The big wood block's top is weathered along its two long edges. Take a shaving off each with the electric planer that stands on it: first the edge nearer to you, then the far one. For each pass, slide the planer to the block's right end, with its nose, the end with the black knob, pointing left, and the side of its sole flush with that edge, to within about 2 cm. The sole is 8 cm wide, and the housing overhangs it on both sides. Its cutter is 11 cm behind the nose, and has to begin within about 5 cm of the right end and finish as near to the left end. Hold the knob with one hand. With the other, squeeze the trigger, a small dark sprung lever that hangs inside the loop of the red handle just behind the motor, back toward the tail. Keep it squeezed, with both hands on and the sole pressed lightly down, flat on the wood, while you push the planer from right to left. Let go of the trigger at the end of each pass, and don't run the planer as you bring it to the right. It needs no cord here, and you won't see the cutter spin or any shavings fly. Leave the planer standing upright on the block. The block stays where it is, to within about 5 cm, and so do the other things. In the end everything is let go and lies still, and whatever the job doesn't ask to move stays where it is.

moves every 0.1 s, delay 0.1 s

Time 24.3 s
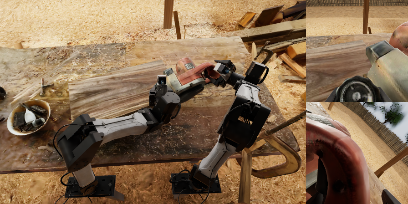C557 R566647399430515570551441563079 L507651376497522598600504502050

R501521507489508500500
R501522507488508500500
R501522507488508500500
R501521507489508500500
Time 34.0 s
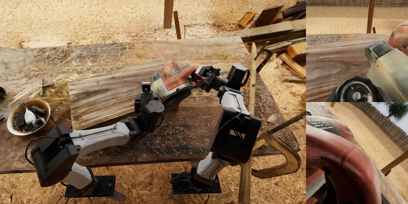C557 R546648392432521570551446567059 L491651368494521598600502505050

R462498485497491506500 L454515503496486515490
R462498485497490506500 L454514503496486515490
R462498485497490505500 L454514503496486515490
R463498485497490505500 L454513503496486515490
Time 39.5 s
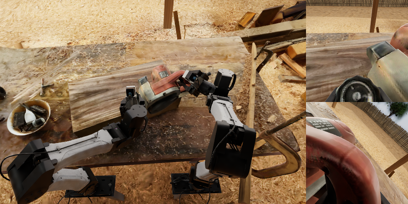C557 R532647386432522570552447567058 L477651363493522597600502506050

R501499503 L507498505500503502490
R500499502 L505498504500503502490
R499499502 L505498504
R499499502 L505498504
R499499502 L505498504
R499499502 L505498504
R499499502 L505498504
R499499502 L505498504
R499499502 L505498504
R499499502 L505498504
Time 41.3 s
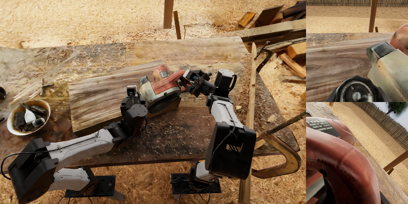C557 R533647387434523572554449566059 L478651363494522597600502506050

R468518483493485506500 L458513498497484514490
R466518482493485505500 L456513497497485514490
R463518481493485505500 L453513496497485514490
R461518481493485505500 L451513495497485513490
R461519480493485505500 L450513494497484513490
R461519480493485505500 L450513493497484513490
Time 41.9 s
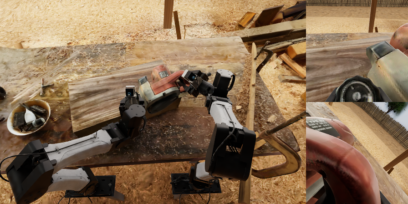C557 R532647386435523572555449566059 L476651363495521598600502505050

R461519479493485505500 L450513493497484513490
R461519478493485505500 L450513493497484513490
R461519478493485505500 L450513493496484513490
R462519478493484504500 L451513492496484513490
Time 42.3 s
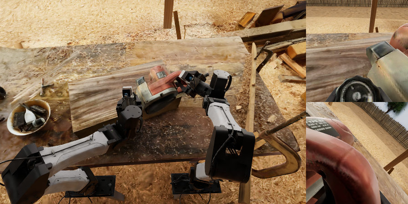C557 R529647386435523572555449566059 L473651362495521598600502505050

R462519478493484504500 L451513492496484513490
R462520478493484504500 L451513492497484513490
R462520477493484504500 L450513492497484513490
R462520477493484504500 L450513492497484513490
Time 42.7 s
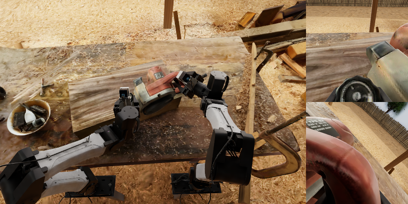C557 R526647385435523572555449566059 L471651361495521598600502505050

R462520477493484504500 L450513492496484513490
R462520477493484504500 L450513492496483513490
R462521476493484503500 L450513492496483513490
R462521476492484503500 L450513492496483513490
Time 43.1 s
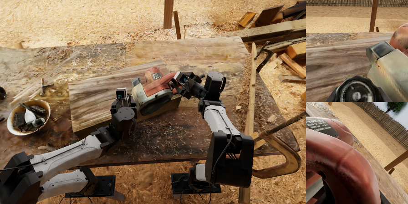C557 R524647384435523573556449565059 L468651361495521598600502505050

R462521476492483503500 L450513492496483513490
R462521476493483503500 L450513491497483512490
R462521476493483503500 L450513491497483512490
R461521475493483503500 L450512491497483512490
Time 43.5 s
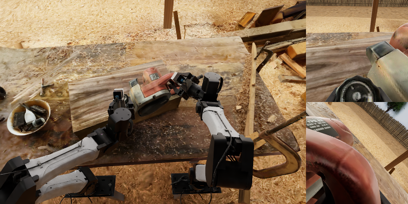C557 R521647383436523573556449565059 L466651360495522598600502505050

R462522475493483503500 L450513492496483512490
R462522475493483503500 L450512492496483512490
R462522475493483503500 L450512492496483512490
R462522475492482502500 L450512491496483512490
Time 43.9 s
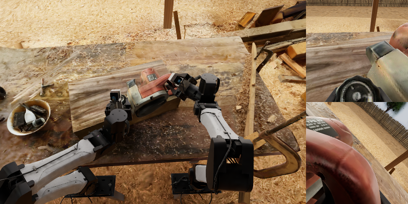C557 R519647382436523573556449565059 L463651359496522598600502504050

R462523475492482502500 L450512491497482512490
R462523475492482502500 L450512491497482511490
R462523474492482502500 L450512491497482511490
R462523474493482502500 L449512492496482511490
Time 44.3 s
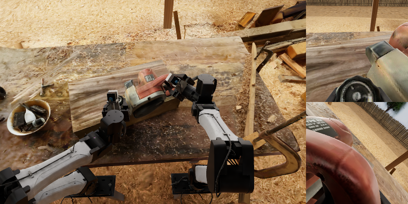C557 R516647381436524573556449565060 L461651358496522598600502504050

R462524473493482502500 L449512492496482511490
R462524473492482502500 L450512491497482511490
R462524473492482502500 L449512491497481511490
R462524473492481501500 L449512491497481511490
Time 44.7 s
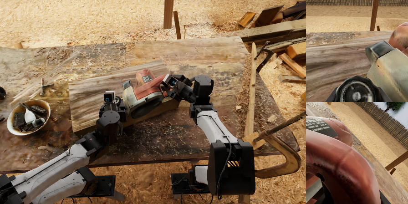C557 R513647380437523574557449565060 L458650357496522597600502503050

R462524473492482501500 L450512491497481511490
R462525473492481501500 L449512491497481511490
R462525473492481501500 L449511491496481510490
R462525472492481501500 L449511491496481510490
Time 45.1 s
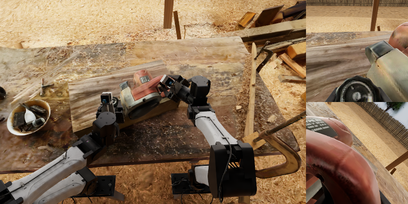C557 R511647380437524574557449565060 L455650356497522598600502503050

R462525472492481501500 L449511491496481510490
R462525472492481501500 L449511491497481510490
R462525472492481501500 L449511491497481510490
R462526471492481500500 L449511491497480510490
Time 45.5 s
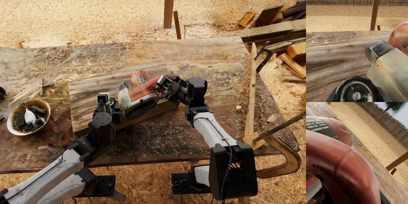C557 R508647379437524574557449565060 L453650355497523597600502502050

R462526471492481500500 L449511491497480510490
R462526471492481500500 L449511491497480509490
R462526471492480500500 L449511490497480509490
R472521477494483500500 L462508492498484507490
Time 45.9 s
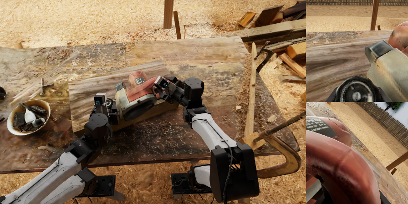C557 R505647378438524574557449564060 L450650354497522597600502502050

R481517481496485500500 L473506494498487506490
R488514484497487499500 L481505495499489505490
R488514484497487499500 L481505495499489504490
R491511486498489499500 L484502495500490503490
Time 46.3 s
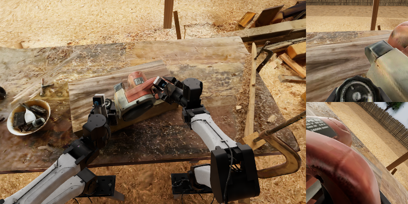C557 R504647377437524574557449564060 L449650353497522597600502502050

R492509488499489499500 L488501496500492503490
R495508489500490499500 L491501496500494502490
R497506490501491499500 L493500497500495501490
R499505491501492499500 L496499497500497501490
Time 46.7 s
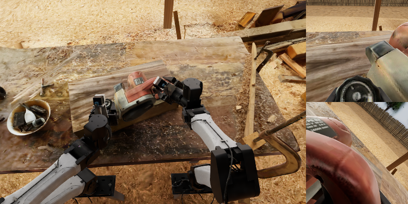C557 R504647377437524574557449565060 L449650353495522597600502504050

R501504493502493499500 L499498497500498500490
R503502494502494499500 L502498497500499500490
R503502494502494499500 L503497498500500500490
R502502494502493499500 L502497498
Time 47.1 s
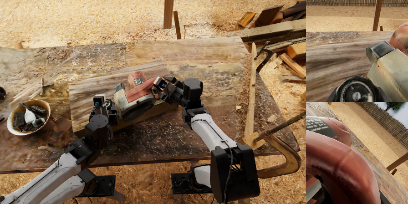C557 R505647377437524574557449565060 L450650353494522597600502506050

R502501494502494499500 L502497498
R502501494502494499500 L502497498
R502502494502494499500 L501497498
R502502494502494499500 L501497498
R501501494502494499500 L500497499
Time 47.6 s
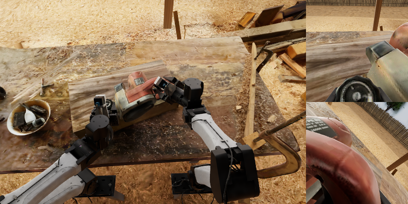C557 R505647377437524574557449565060 L450650353494522597600502505050

R500501494502494499500 L500497499
R500502494502494499500 L499497499
R500501494502494499500 L499497499
R499501494502494499500 L499497499
